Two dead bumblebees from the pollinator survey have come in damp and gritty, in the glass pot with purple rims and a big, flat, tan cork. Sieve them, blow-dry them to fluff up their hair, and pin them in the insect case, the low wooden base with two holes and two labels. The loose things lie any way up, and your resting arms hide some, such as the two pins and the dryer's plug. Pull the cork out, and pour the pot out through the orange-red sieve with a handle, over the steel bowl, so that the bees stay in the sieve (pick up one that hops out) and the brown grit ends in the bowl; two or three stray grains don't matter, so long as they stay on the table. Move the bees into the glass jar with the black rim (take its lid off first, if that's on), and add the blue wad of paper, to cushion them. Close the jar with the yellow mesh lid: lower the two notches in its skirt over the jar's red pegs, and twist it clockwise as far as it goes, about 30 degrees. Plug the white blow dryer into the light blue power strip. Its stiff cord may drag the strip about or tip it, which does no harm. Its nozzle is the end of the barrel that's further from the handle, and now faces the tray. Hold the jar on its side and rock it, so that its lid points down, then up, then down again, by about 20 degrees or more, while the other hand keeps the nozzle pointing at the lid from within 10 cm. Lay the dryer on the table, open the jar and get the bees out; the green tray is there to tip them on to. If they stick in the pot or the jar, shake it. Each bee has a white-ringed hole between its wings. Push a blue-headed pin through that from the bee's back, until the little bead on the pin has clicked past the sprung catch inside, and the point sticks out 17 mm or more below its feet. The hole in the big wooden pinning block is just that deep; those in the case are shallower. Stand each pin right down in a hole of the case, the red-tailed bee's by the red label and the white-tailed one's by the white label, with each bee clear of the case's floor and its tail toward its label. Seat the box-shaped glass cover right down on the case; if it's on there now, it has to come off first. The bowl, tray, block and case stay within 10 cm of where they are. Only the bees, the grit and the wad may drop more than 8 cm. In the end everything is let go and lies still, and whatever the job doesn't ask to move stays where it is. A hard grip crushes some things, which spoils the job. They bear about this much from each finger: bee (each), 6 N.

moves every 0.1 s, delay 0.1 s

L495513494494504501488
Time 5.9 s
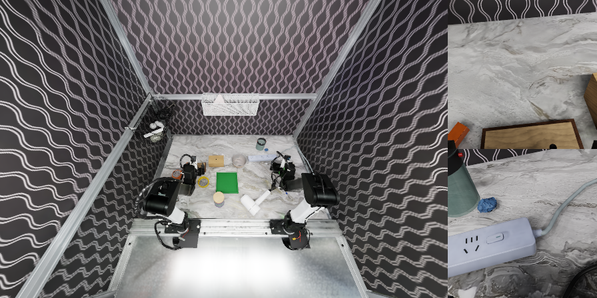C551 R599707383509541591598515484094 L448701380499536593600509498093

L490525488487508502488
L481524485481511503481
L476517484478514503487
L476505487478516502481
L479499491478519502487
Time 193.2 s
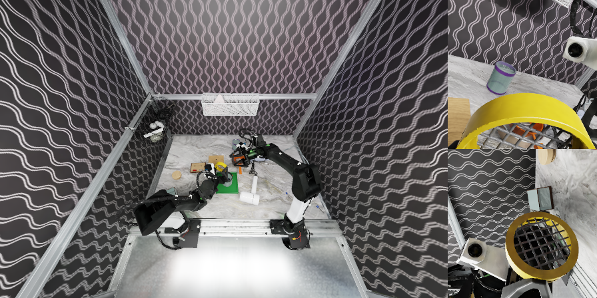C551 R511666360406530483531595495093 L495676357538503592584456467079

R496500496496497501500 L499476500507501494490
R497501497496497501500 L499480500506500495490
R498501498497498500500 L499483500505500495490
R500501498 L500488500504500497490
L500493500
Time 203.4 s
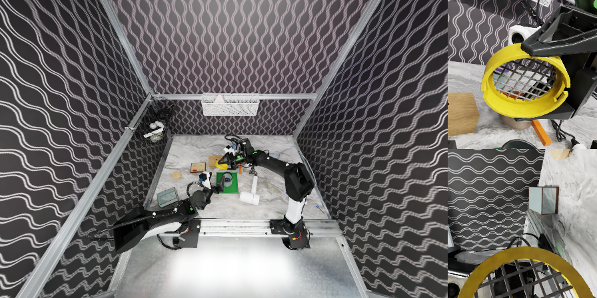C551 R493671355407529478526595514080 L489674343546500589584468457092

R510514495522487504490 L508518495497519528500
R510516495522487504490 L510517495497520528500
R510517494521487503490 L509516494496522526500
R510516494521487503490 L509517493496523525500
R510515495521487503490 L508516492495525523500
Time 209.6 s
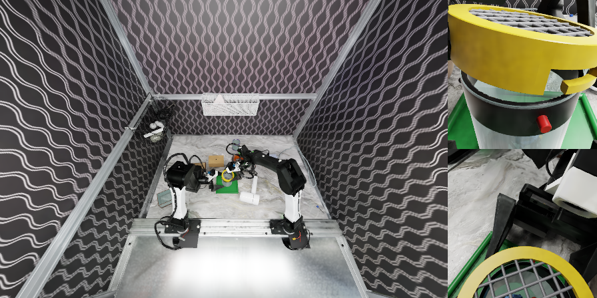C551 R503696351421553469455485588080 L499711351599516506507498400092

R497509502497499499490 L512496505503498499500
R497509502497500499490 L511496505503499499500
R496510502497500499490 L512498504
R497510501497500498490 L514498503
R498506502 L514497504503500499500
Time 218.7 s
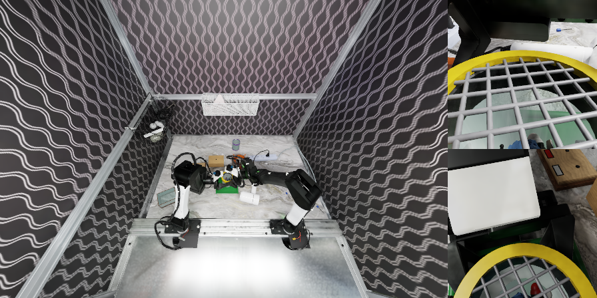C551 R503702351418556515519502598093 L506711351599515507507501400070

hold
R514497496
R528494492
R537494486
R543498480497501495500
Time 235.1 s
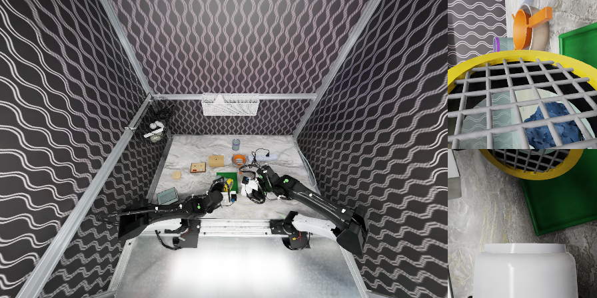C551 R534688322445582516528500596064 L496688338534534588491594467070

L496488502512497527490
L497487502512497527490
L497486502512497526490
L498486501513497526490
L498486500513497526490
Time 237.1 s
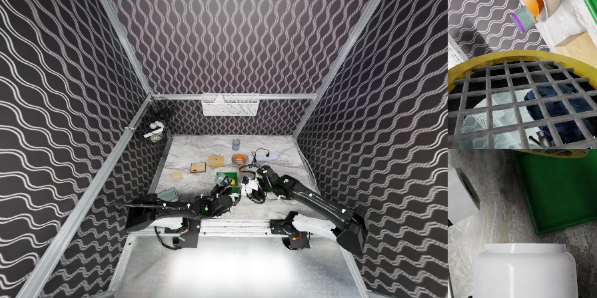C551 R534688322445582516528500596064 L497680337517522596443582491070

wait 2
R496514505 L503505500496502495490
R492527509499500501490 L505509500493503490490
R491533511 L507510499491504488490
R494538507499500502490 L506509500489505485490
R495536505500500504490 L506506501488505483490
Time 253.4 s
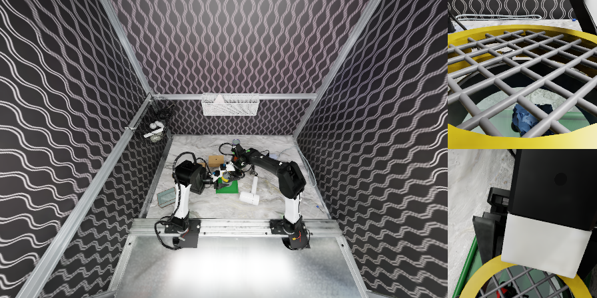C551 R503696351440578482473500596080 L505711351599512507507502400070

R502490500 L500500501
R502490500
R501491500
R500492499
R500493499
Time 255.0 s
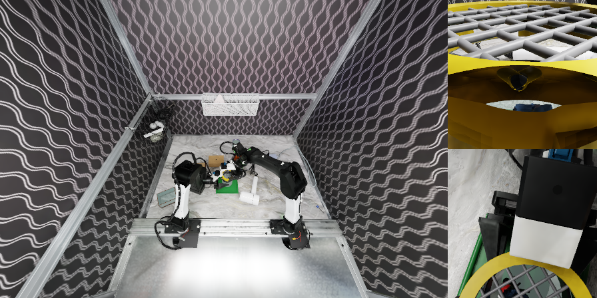C551 R504692351439577482473501596080 L505711351599513507507501400070

R487447466500492501490
R476463458500490502490
R472483452499490501490
R482503457496494498490
R487517463496497496490
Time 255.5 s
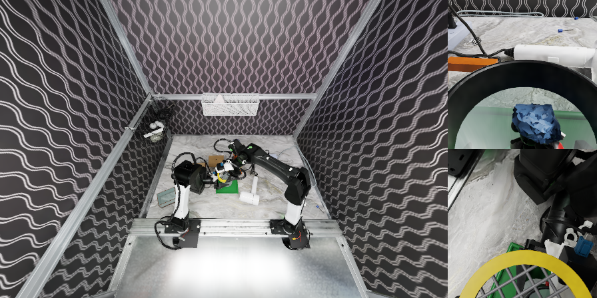C551 R496675336439576477461496592080 L505711352599514508508500400070

R488525465496498497490
R486526467498498498490
R485529469
R485532473501499500490
R487535476502499500490
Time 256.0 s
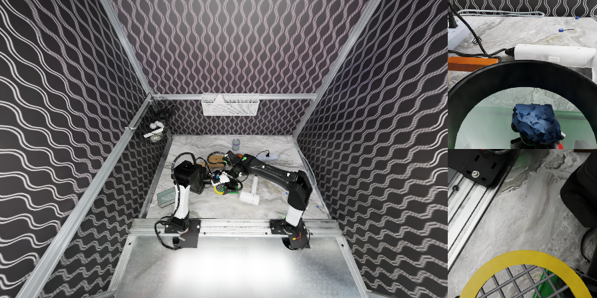C551 R493683323442576470456502590080 L505711352599514508508501400070

R488540483503499500490
R489543487503499500490
R491544491504499500490
R493548492503499500490
R494552493503499499490
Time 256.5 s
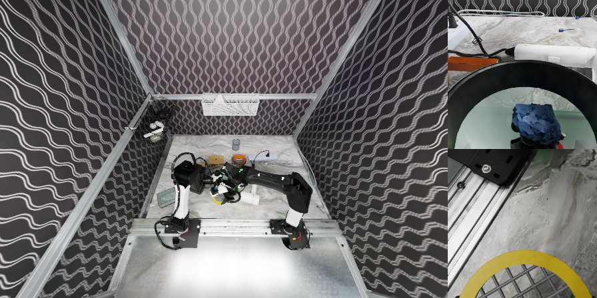C551 R490695315442575468452501588080 L505711352599514508508501400070

R496554494
R497545495502500497490
R498540497
R499535499
R501537498501501497490
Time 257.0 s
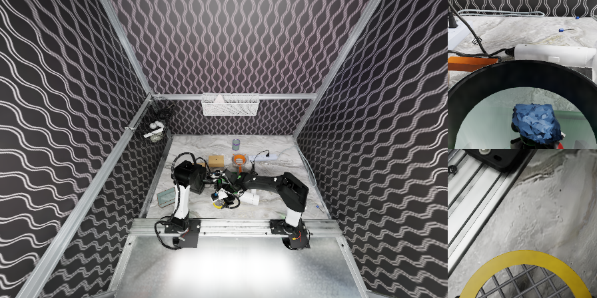C551 R490707313442575468451499587080 L505711352599514508508501400070

R503537497500501496490
R503534497500501496490
R503528497500501496490
R503526497500501496490
R504527497500501496490
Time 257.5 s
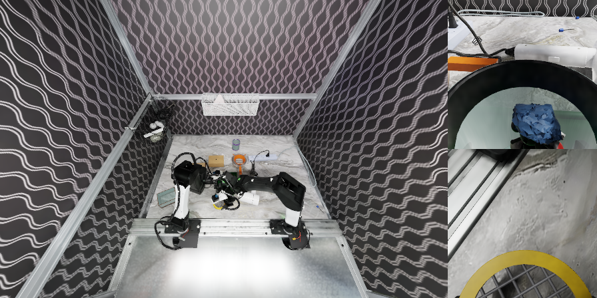C551 R489712313441574468451498587080 L505711352599514508508501400070

R505530496500501495490
R507531495499501494490
R506529495499501495490
R506525496500501495490
R505523496500501495490
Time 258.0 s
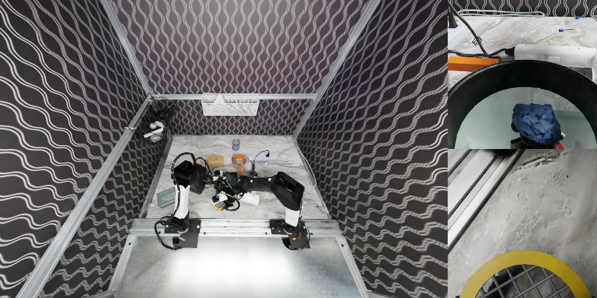C551 R490715313441574469451497587080 L505711352599514508508501400070

R505521496500501495490
R505522496499501495490
R506522496499501494490
R505519496499501494490
R503511498500501496490
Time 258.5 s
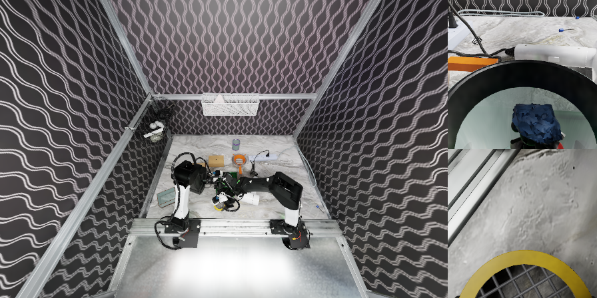C551 R490719312442575468451499587080 L505711352599514508508501400070

R501504499
R501502500
R501502500
R502502500
R502502500
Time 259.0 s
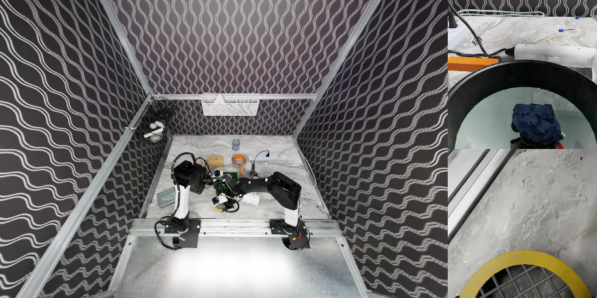C551 R490720312443576468451500587080 L505711352599515508508501400070

R502502500
R502502500
R502502500
R501502500
R501502500
R501502500
R501502500500500500515
R501501500500500500515
R501500500500500500511
R502500499
R502500499
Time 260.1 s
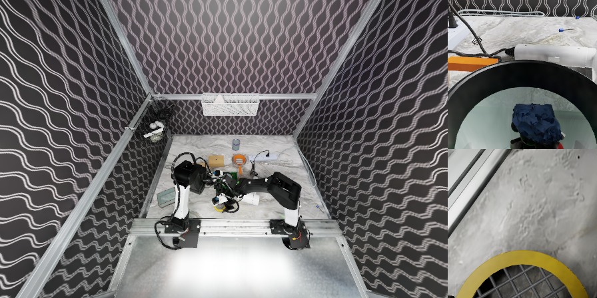C551 R490720312443576470452499588093 L505711352599515508508501400070

R502500499
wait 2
R511489502
R521479505
R526473506
R524462514500504502500 L499493497
R518454519501508504500 L499487495
R510460516500507505500 L499487495
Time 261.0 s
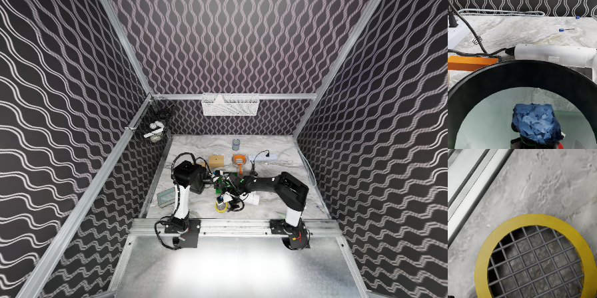C551 R500715314446579470454502589093 L505711351598516509509499400070

R514464514500512504500 L498484497504503504490
R519469513499518503500 L498480499509506507490
R527468514499523503500 L496477500512509512490
R529465516500527504500 L495476504517511515490
R529465518500528505500 L495476508518512517490
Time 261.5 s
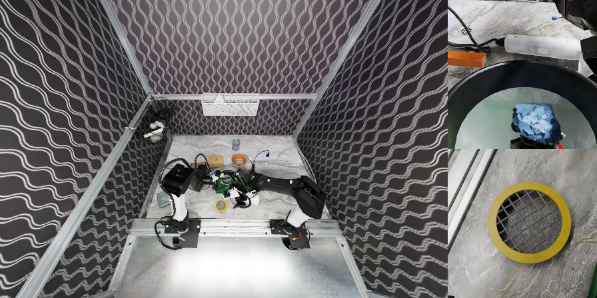C551 R511706317443580482472502596093 L504707349596529505504502400070

R531467517500528504500 L494480507517513519490
R532468517499528504500 L493485506516513519490
R534469516499528504500 L492486506516513519490
R523476513499521504500 L495486504513511513490
R524477512499520503500 L496484507514511512490
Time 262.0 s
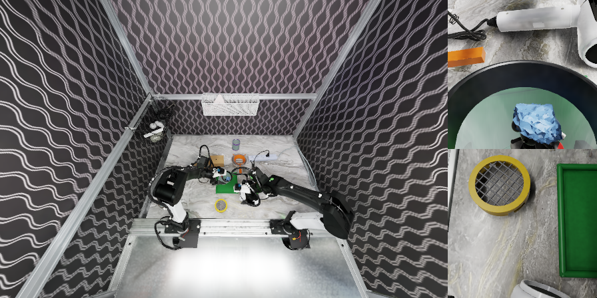C551 R525699321440580500501501600093 L501706351586551498489514402070

R527476512499521503500 L498482510516511512490
R524478511500518503500 L501480514516509508490
R526474511501519504500 L502481516516510508490
R529475512500520503500 L501483516516510510490
R526478511500518503500 L503483516515509508490
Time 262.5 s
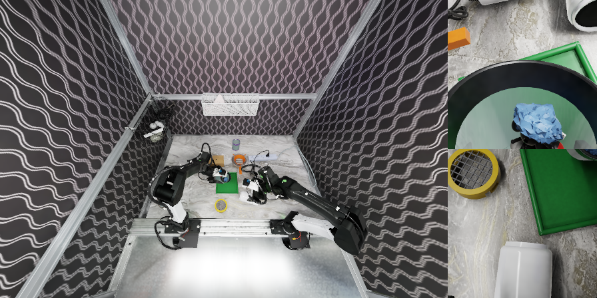C551 R536693323442581513524502597093 L497706352574567495475519405070

R528476511501519503500 L503486517515509509490
R530474512501519504500 L502491517514509510490
R526474513502517504500 L503491517513508508490
R527471514503518504500 L504491519514509509490
R528467515503519504500 L504492520515509510490
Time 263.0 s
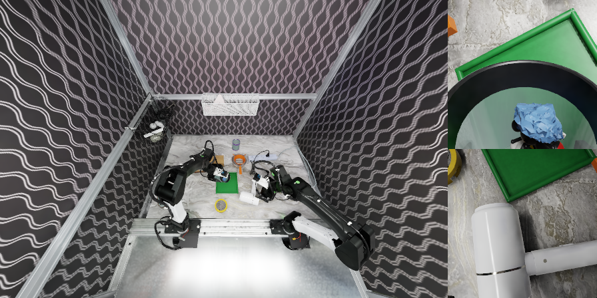C551 R550690326449582524546503589093 L495706354560580495461524411070

R524467515504517505500 L506491520514508508490
R527466516505518504500 L506492520514508509490
R529467515505518504500 L506493521515508511490
R525470515505516504500 L508492521514507508490
R525469515506516503500 L509492521515507508490
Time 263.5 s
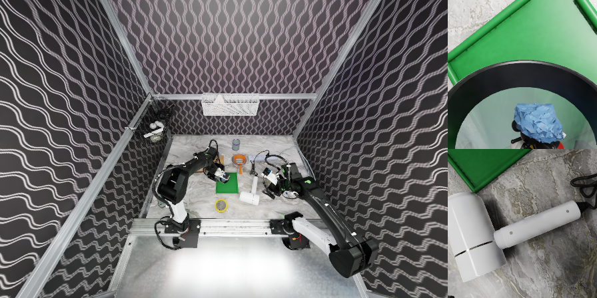C551 R562684330457583534566504575093 L494708356544590498447524419070

R523470514506514503500 L509493520514505508490
R524470515506514503500 L509493521514505507490
R517473513507510503500 L511491520512504504490
R512476512507508502500 L511490519513502502490
R509477511507507502500 L513489518513501501490
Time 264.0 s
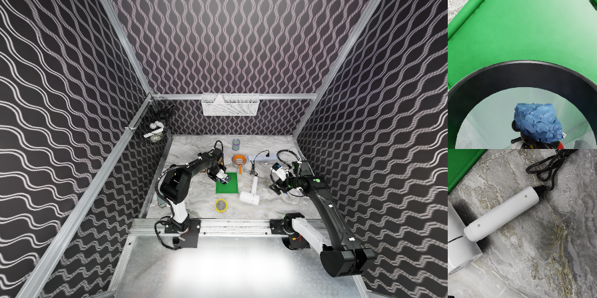C551 R572680332464584541579504561093 L493710356530595502437521425070

R510476513507507502500 L515489517513500500490
R510476514508507502500 L514489516512500499490
R509477514508507502500 L513488516511499498490
R508478513508506502500 L513488515511498497490
R508477513508506502500 L513488514511498497490
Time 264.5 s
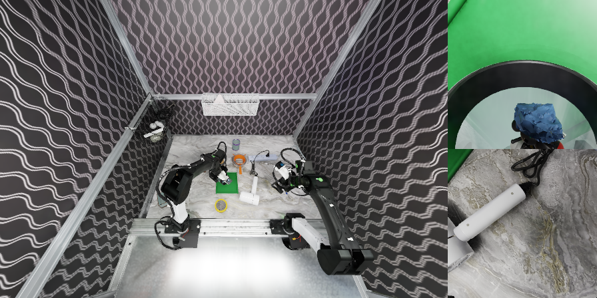C551 R577679333468584543583504555093 L493711356522597508433521429070

R508476513508506502500 L513488513511498496490
R506477512508505502500 L512487513510497496490
R504479511508504502500 L510486514509497495490
R502480510508503502500 L510485514508497494490
R501481510508502502500 L510485513507497494490
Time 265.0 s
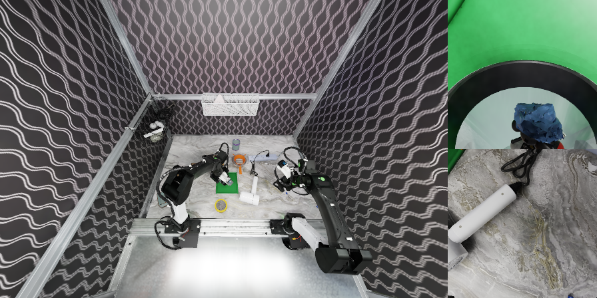C551 R579678334470584544586503552093 L495712356520597511431522431070

R500481510508502502500 L510485512507497494490
R500480511508502502500 L510485512506498494490
R500482509507502502500 L509487511505499495490
R500487507506501502500 L507491508504499496490
R499493504504501502500 L506494505502500497490
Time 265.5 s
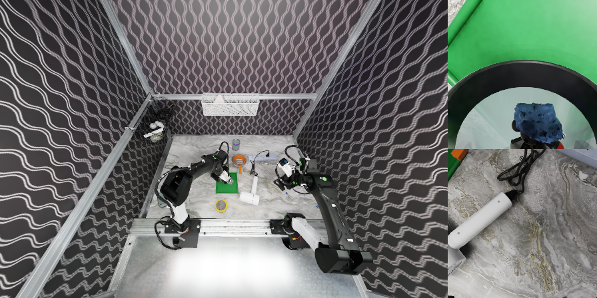C551 R579674336471583548586502550093 L496710358522596515434526430070

R498497502 L504495504
R497498501 L503496502
R498500500 L503496501
R498501500 L503496501
L503497501
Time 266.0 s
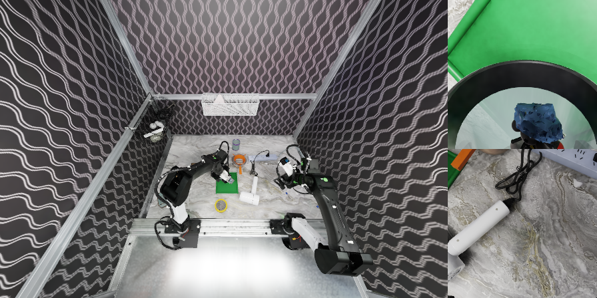C551 R579672337470580551587501549093 L496709359523596517435528430070

L502498500
hold
R500502499
hold
hold
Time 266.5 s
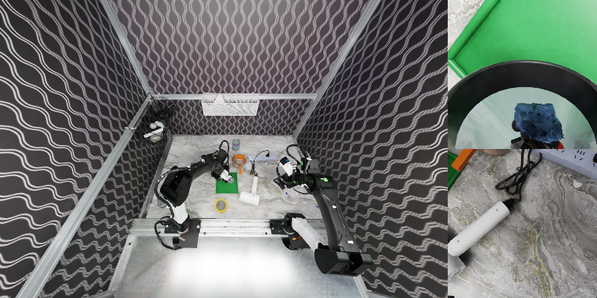C551 R579672337470580551587501549093 L497708360524595517435529430070

R500502499
hold
R514498502499507500500 L498502502505500505490
R529495505499515499500 L497503504509500510490
R539491508498521499500 L497503503512499513490
R541488510498523499500 L497504500513499514490
R540487510499524498500 L495503500513497514490
R541489509498526498500 L491503500513496514490
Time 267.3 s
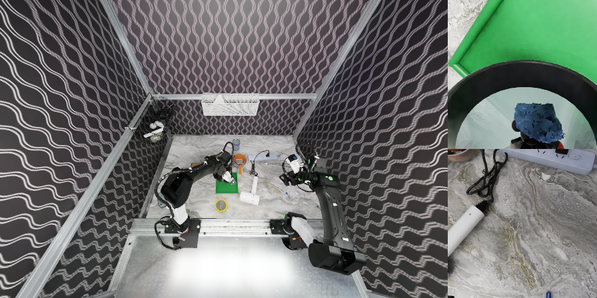C551 R590670340480581556595502531093 L499707359518595526430530435070

R539490508498526497500 L490503501513495514490
R538490508499527497500 L489503501513495514490
R527493506499520497500 L489502502513495514490
R518494504500514498500 L488501504513494514490
R512494503501508498500 L487500505514494515490
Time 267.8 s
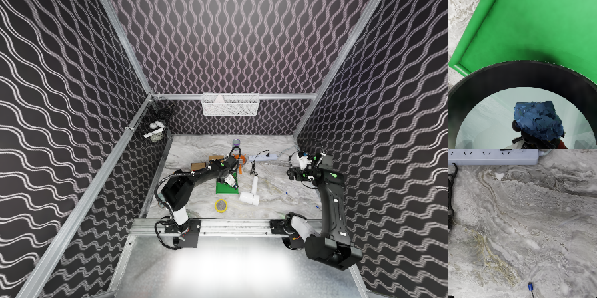C551 R601668342497582557600502503093 L501706358505592539425530440070

R509494502501505498500 L486499506514494515490
R508494502501504497500 L485499507514495515490
R508494502501503497500 L483500508514495515490
R507496502501502498500 L482500510514495516490
R505498502 L482501510514495516490
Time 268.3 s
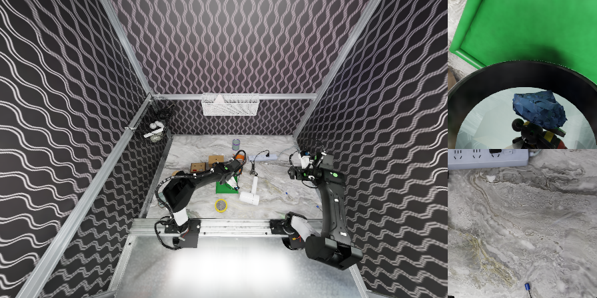C551 R602667342500582557600501499093 L500704358496586550423529444070

R502500501 L481502511514495516490
L481503511514495517490
L481504511514495517490
L481506510514496518490
L480507509514496519490
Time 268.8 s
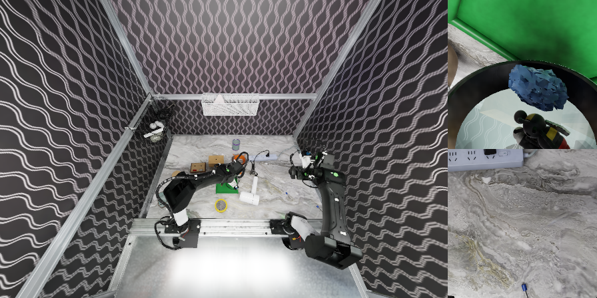C551 R603667343501582557600500498093 L498700361486577563421529446070

L480508509514496520490
L480506509514496520490
L481505510514497520490
L481505508514497520490
L481506507514497520490
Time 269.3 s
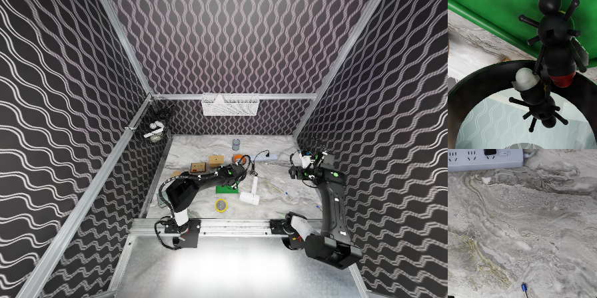C551 R603667343501582557600500498093 L496699363476566571418526449070

L484508504512497517490
L485508503509497514490
L486507503507497512490
L487507503505497511490
L487508502504497511490
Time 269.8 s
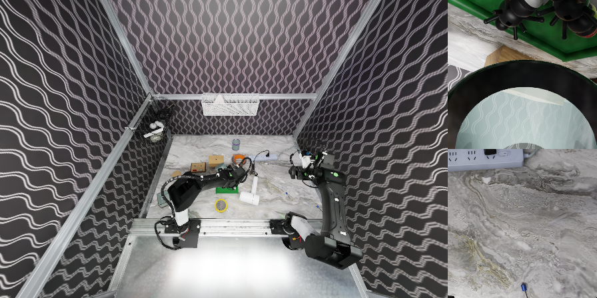C551 R603667343501582557600500498093 L495699364473560575417524450070

L487509501504497510490
L488507501504497509490
L490502501504498507490
L495497502503499504490
L498496502503499502490
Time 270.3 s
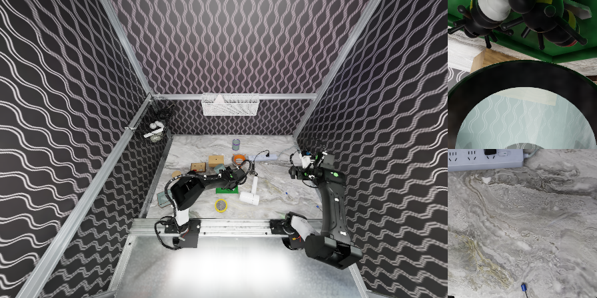C551 R603667343501582557600500498093 L492702364467556576416519449070

L499497500
hold
hold
hold
hold
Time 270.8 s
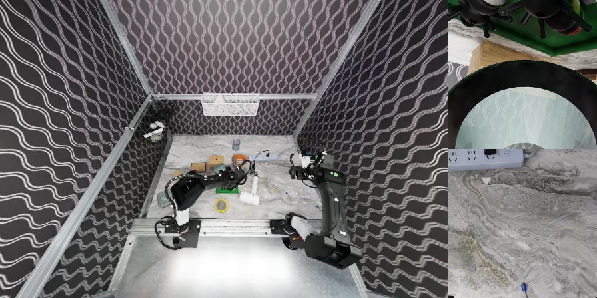C551 R603667343501582557600500498093 L492701365465553577416519449070

L501498496496500497490
L501495492493500494490
L507494488488500488490
L514492487484500481490
L519488488482500476490
L521488488481500474490
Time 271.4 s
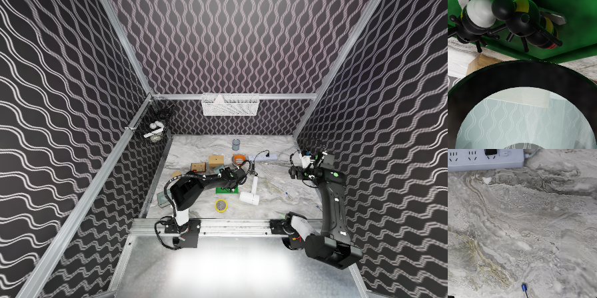C551 R603667343501582557600500498093 L493702362468563571416517448070

L518493488479500474490
L515497488478499474490
L514498490479499474490
L515495491481498473490
L516489495484496471490
